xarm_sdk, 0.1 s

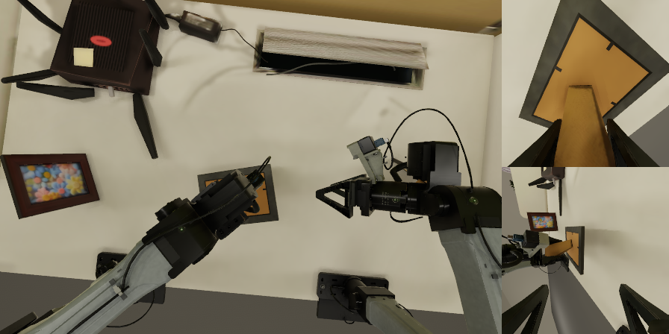R 275 -158 182, -4 80 -60, 15 -59 -80, 92. L 216 58 128, 2 -19 -98, -69 -71 13, 58. Camera 298 25 707, 2 -2 -100, 10 -99 2
right.set_servo_cartesian([275.2, -158.2, 182.4, -126.9, -5.4, 6.9])
right.set_gripper_position(850)
left.set_servo_cartesian([216.1, 57.7, 127.6, 172.6, -8.5, -43.1])
left.set_gripper_position(531)

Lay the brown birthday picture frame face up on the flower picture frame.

right.set_servo_cartesian([259.2, -122.6, 188.6, -111.6, 1.0, 8.3])
left.set_servo_cartesian([223.3, 52.4, 170.0, 168.4, -15.9, -47.3])
left.set_gripper_position(162)
